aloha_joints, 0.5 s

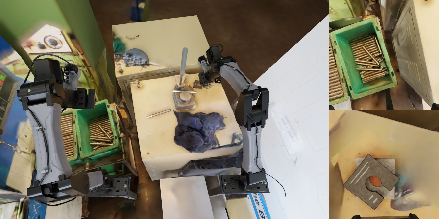R joints 13 134 118 -54 -2 -9, 525 -183 66, 32 12 -94, 37 -93 1, 45. L joints 12 78 100 -85 7 11, 276 353 303, 45 -1 -89, -1 -100 1, 92. Camera -89 45 908, 46 0 -89, -2 -100 -1
[0.217, 1.354, 1.739, -1.487, 0.127, 0.195, 1.00, 0.226, 2.340, 2.061, -0.934, -0.033, -0.163, 0.49]

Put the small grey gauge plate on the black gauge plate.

[0.217, 1.354, 1.739, -1.487, 0.127, 0.195, 1.00, 0.237, 2.375, 2.089, -0.930, -0.060, -0.185, 0.00]
